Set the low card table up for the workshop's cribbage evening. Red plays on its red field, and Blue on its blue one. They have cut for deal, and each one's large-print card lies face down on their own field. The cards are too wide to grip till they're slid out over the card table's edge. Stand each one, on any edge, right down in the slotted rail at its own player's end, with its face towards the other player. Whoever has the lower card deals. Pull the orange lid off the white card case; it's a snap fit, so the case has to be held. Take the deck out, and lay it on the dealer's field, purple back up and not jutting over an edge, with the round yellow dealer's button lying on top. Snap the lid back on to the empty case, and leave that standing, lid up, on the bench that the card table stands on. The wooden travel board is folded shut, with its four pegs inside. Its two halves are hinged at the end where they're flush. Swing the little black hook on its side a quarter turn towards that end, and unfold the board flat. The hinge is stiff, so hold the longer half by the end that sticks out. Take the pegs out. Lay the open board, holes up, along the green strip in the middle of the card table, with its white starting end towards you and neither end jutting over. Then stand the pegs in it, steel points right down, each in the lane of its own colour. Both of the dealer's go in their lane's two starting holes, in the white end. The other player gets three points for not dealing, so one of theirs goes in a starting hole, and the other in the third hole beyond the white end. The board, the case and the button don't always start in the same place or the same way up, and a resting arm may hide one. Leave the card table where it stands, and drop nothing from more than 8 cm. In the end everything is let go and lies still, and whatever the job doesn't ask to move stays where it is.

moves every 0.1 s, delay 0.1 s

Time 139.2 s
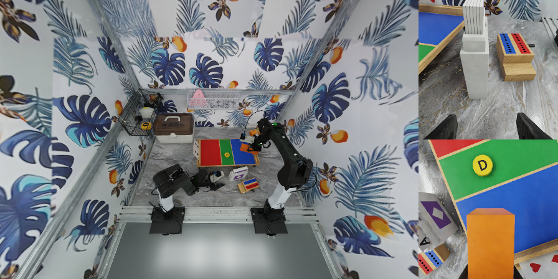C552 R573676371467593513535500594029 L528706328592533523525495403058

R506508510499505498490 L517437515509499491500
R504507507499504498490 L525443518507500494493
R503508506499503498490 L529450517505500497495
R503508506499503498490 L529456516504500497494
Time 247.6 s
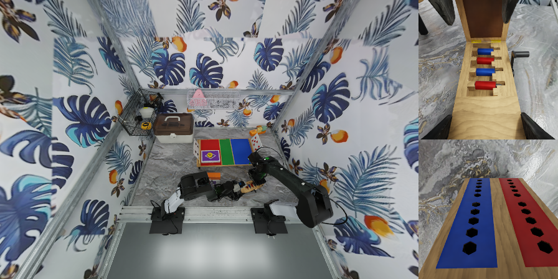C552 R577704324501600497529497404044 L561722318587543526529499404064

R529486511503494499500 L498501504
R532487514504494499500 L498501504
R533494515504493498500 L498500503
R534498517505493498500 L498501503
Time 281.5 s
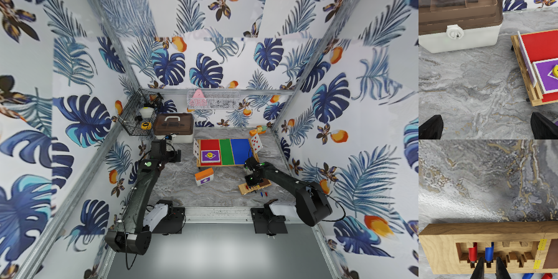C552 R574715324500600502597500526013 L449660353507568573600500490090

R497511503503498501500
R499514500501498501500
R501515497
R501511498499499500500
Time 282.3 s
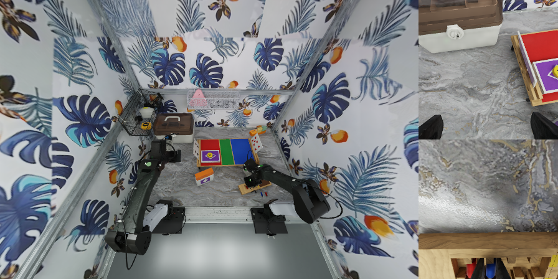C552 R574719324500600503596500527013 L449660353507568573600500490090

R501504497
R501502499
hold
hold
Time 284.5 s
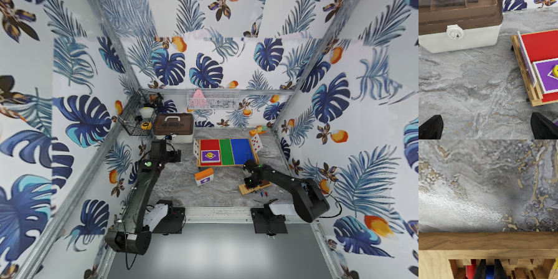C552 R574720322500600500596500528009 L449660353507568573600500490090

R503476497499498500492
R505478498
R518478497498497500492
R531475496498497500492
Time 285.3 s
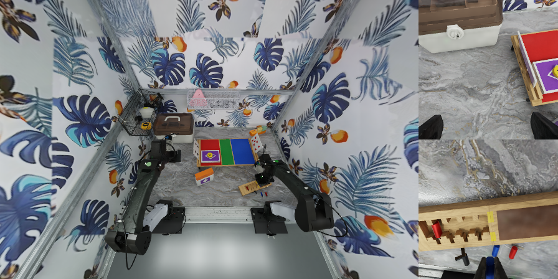C552 R594706322501600500599499515009 L449660353507568573600500490090

R553522486506502498492
R545535479503503497492
R528533482502502498492
R518525489503501498492
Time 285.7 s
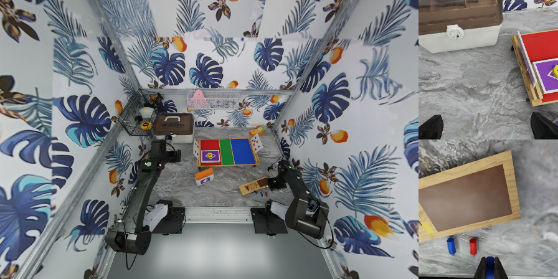C552 R609715313501600498600499502009 L449660353507568573600500490090

R509517498504499498492
R504514500503498499492
R501512501
R501510501501498500492
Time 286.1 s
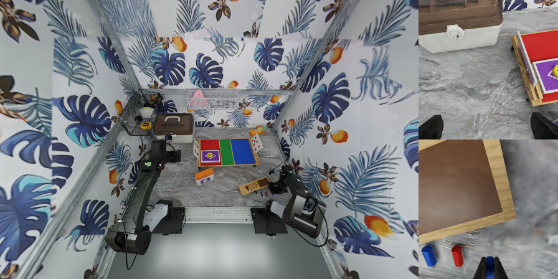C552 R611720312501600499600499501009 L449660353507568573600500490090

R500508499
R499506498500499500492
R499504498
R499502499
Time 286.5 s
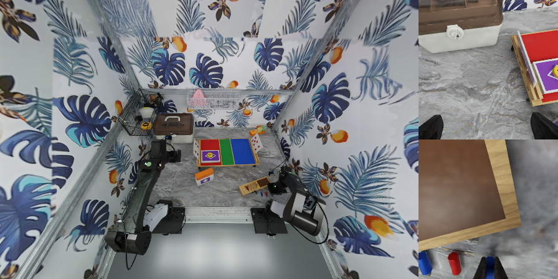C552 R611722311501600499600499501009 L449660353507568573600500490090

R500502500501499500514
R500502499501499500514
R499501499501499500511
R499501499
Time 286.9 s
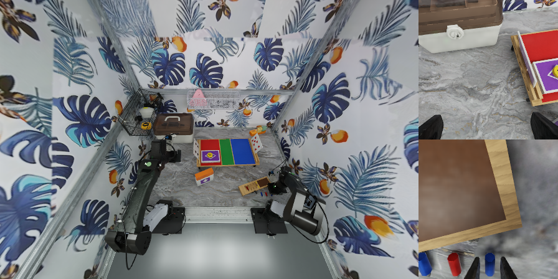C552 R611722311501600499600499501022 L449660353507568573600500490090

hold
hold
hold
hold
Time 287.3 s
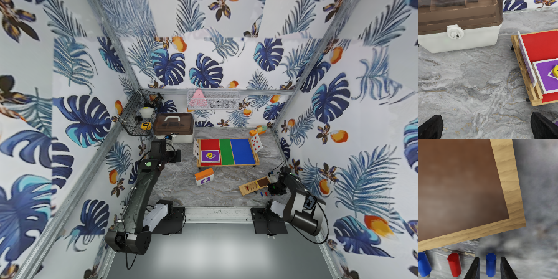C552 R610722311501600499600499502022 L449660353507568573600500490090

hold
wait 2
R496495495497501502500
R492489489494502503500
R486476495494503503500
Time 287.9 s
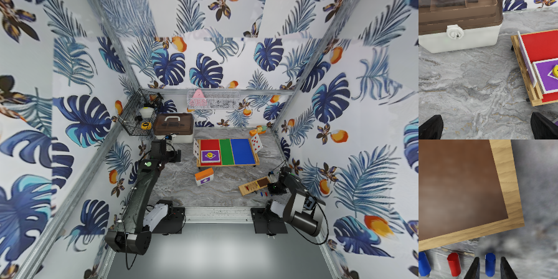C552 R610722310500600498600500502022 L449660353507568573600500490090

R481463504495504502500
R471455522499501500500
R461453530502501499500
R448466532504499500495
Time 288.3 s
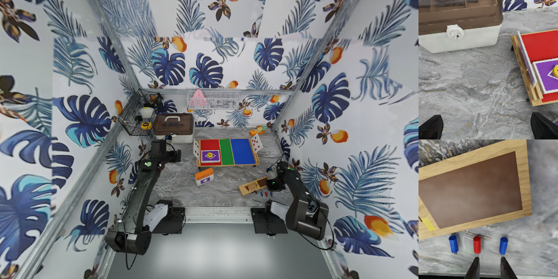C552 R602710317501600499600499508022 L449660353507568573600500490090

R441479533507500501495
R434502523505499503495
R430517517504498503500
R440523503502496502500
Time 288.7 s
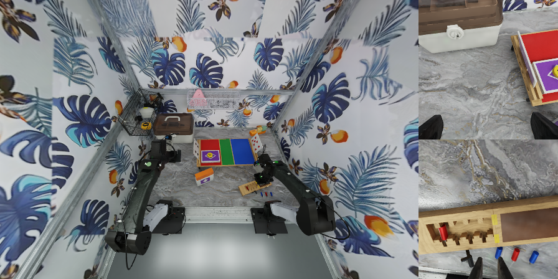C552 R584707324500600503598499520016 L449660353507568573600500490090

R452525489498493500500
R474517489498498499500
R488508497
R496502503501504500500
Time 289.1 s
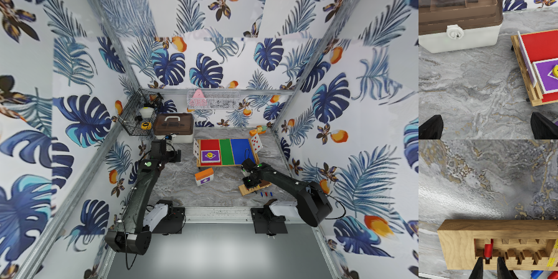C552 R570714321500600501595500531015 L449660353507568573600500490090

R499501503501503500500
R500501502
R500501502
hold
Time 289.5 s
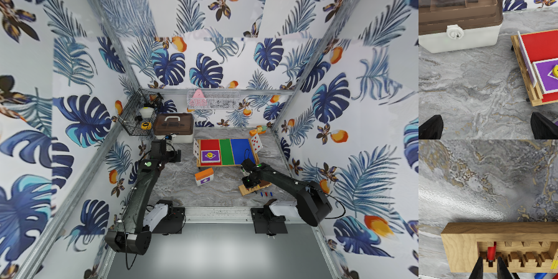C552 R569714321499600502596501529015 L449660353507568573600500490090

hold
hold
hold
hold
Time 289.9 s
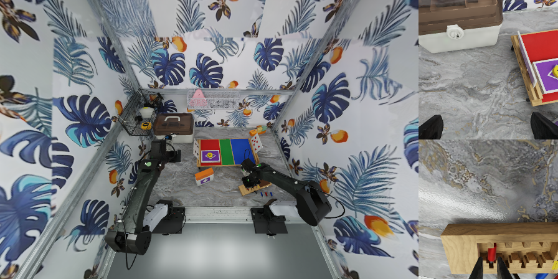C552 R569714321499600501596501528015 L449660353507568573600500490090

hold
R500501500
R501503501501499500500
R501505499
R502506497501498499500
R502505498
R501503501
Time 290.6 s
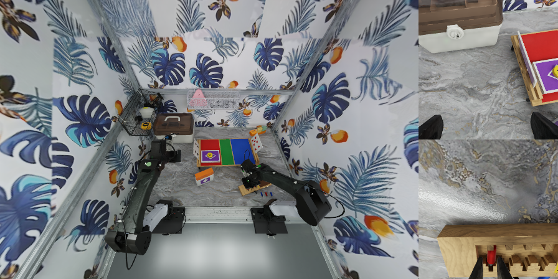C552 R569716321499600501596500528015 L449660353507568573600500490090

R499505503502498501500
R499507504
R500511502
R500512501
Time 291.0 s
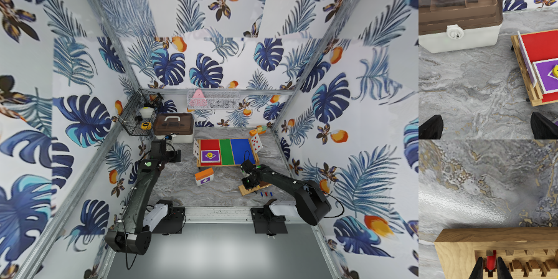C552 R569718321499600502596500528015 L449660353507568573600500490090

R501509499500498500500
R501506498499498499500
R501503499
R501502499
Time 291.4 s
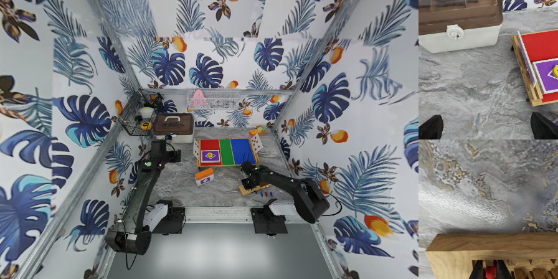C552 R569720320499600501596500528015 L449660353507568573600500490090

hold
hold
R501500499500498500485
R501500499500499500485
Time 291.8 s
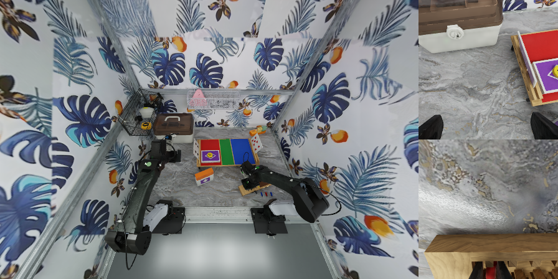C552 R569720321499600501596500529012 L449660353507568573600500490090

R501500499500499500492
R501500499500500500492
R501500499500500500492
hold
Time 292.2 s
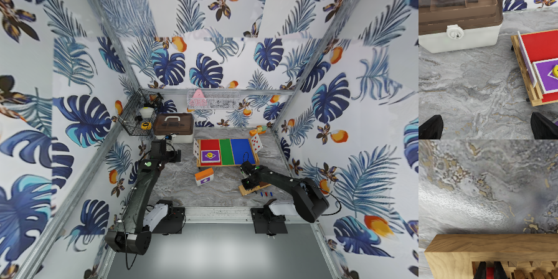C552 R569720321499600501595500530009 L449660353507568573600500490090

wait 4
R503496495498500498492
R505492491496500497492
R504484493497500498492
R503477496
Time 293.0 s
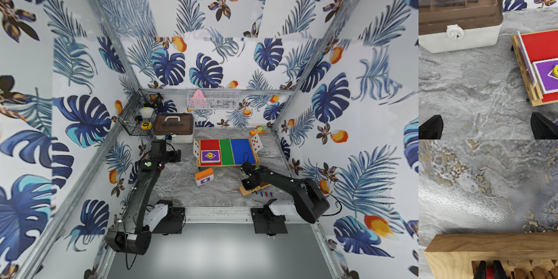C552 R570720319500600500595500530009 L449660353507568573600500490090

R501475502500498500492
R500476507501497501492
R514478508500497500492
R526477509498497500492
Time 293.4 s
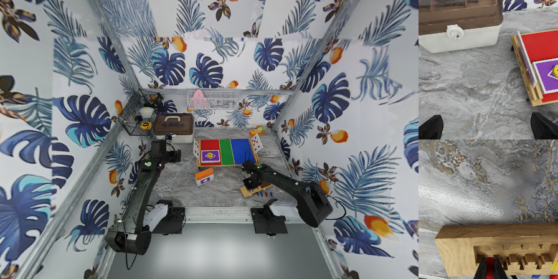C552 R572715319501600499595499531009 L449660353507568573600500490090

R543471511499499500492
R551466513500499501492
R558471513504500501492
R560479512506500500492
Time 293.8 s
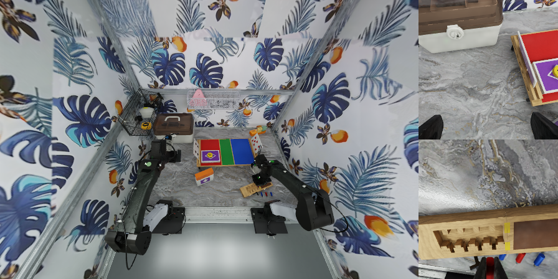C552 R587708322501600498597499522009 L449660353507568573600500490090

R562499504506500499492
R563512500507501498492
R557524489505502498492
R550529481503503498492
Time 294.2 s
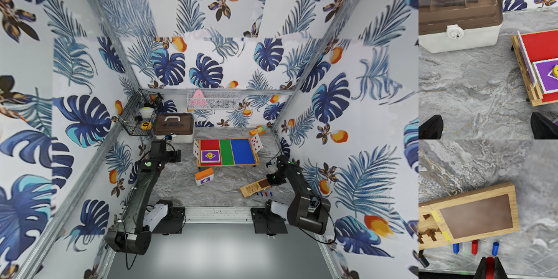C552 R609709320502600501600498510009 L449660353507568573600500490090

R533526484502502499492
R522521490502502499492
R511515500
R506512504502499499492
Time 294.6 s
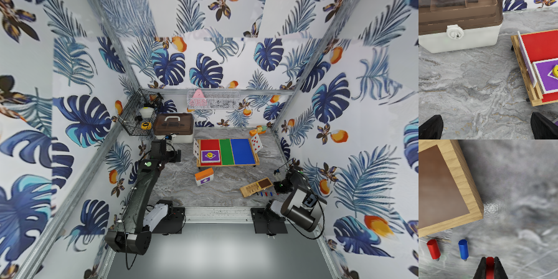C552 R619718312501600499600499502009 L449660353507568573600500490090

R503510506
R502509505501500500492
R501506504
R500505503500500501492
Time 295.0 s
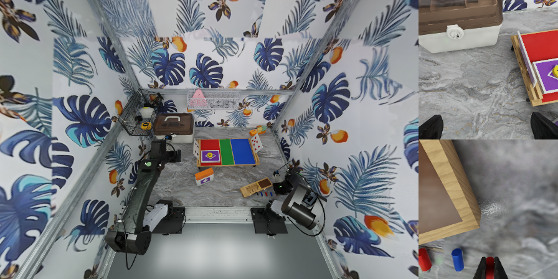C552 R619722311501600499600499502009 L449660353507568573600500490090

R500502503
R500501503
R500500503501500501514
R500500503501500500514
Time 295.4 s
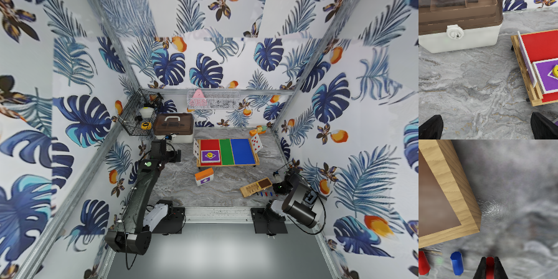C552 R619722311501600498600499502010 L449660353507568573600500490090

R500500504501500500511
R500500503
R500500502
R500499502
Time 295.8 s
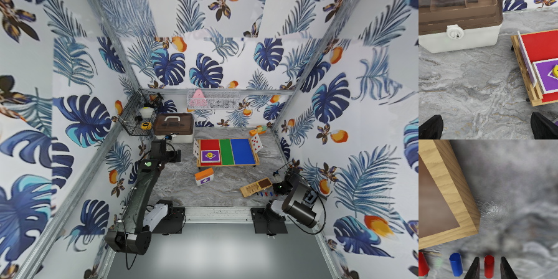C552 R619722311501600499600499502022 L449660353507568573600500490090

R500499502
R500499502
R500499502
R500499502
R500499502
R501499502
hold
hold
R501499501
R501499501
R501499501
R501499501
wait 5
R493493496498501504500 L507498505501502500500
R485487491497502508500 L514497510501504500500
R475469496501507513500 L535495520501510500500
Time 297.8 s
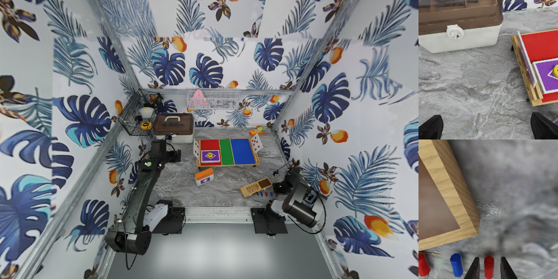C552 R618721312499600499600501501022 L450660353508568573599500489090

R466455501505512518500 L554492528501516500500
R461438515513518521510 L571490530502519500500
R457429524518522524510 L578491528502520500500
R457426530521524525512 L583494521502520499500
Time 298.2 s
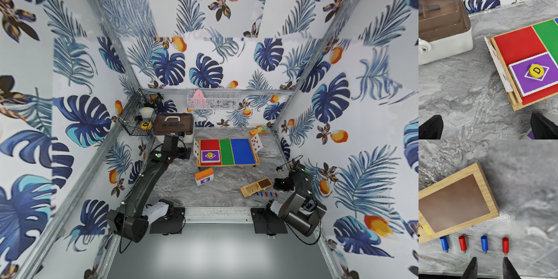C552 R612703318488598516598514488031 L471661360524570567594501466090

R458425533522525526507 L585497516502519499500
R460425535522525526511 L585500508503518499500
R463423537523525526508 L587502503503517498500
R461421537523521527511 L584508497503516498500
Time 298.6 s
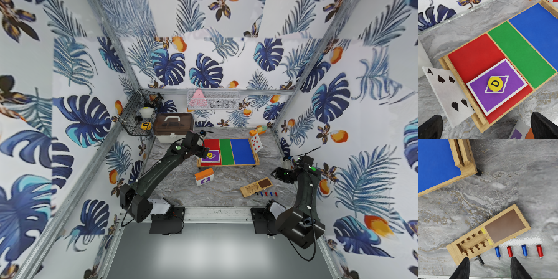C552 R602678330478586546589537474045 L500663362539571558583501444090

R460420536522518529507 L583514494504515497500
R457419537518509533511 L579523487504514497500
R455418537515502537507 L577529483503514497500
R456415540513495540511 L573534476502513498500
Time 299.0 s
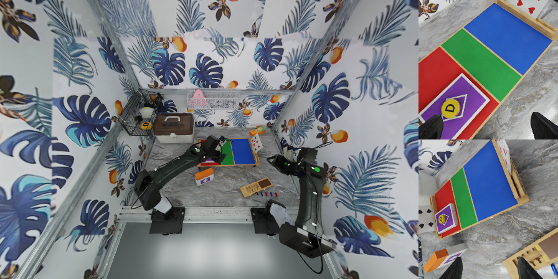C552 R589652340463566566572565476059 L526671356551570550570501428090

R456416543511490542508 L569540470501513499500
R458415543510488541511 L564545462501513499500
R459412542512487539507 L561548456501513499500
R463420534512488533511 L555550451501513500500
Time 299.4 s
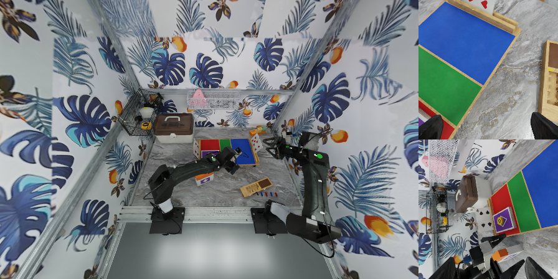C552 R577631354435540565541590485073 L547685342558571540556501417090

R468427528512490528508 L552549449501513500500
R477452520508493520507 L544549446500512500500
R484471515504495513500 L538550444500512501500
R492483510504497506500 L525546452499510503500
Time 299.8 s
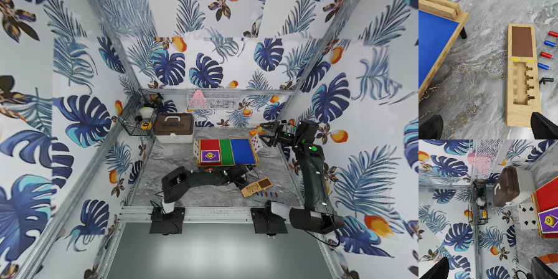C552 R569617361424521561521598493083 L560698326563572530542501409090

R496490507504499503500 L514541460499507505500
R499492505505499501500 L505527479500503504500
R499492503505499500500 L501517491
R499494503505499499500 L499511500
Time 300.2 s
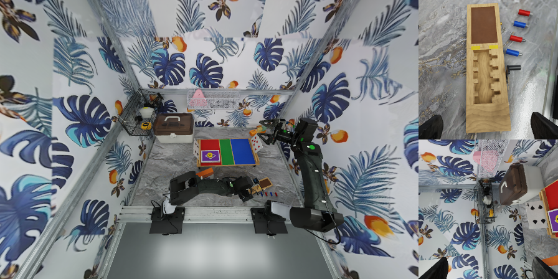C552 R568615362422517560516598492083 L565707312563574522532501405090

R500494503505500499500 L498511501
R500495503505500499500 L497512500
R500496502504500499500 L497512500
R500498501 L497512500
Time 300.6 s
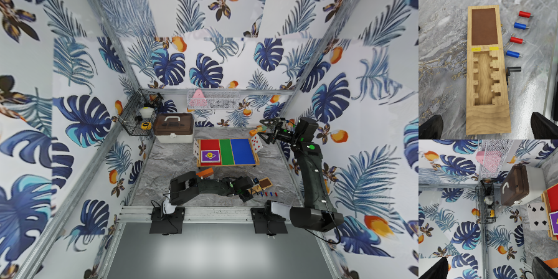C552 R568613363422515560516599496083 L566708313563574524533502406090

R500501501 L497509500
L498504500
L500500500
R500502500
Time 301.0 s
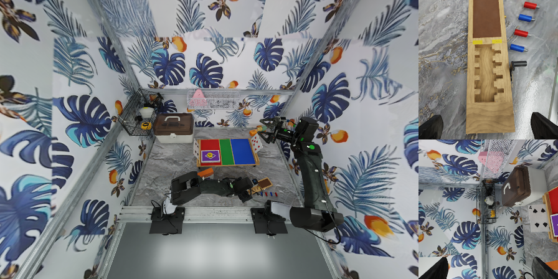C552 R568613363422515560516599497083 L565710313561575524534502406090

R500502500
R500502500
R500502500
R500502500
R500502500
R501502501
R501502501
R501502501
R501502500
R501502500
R500502500
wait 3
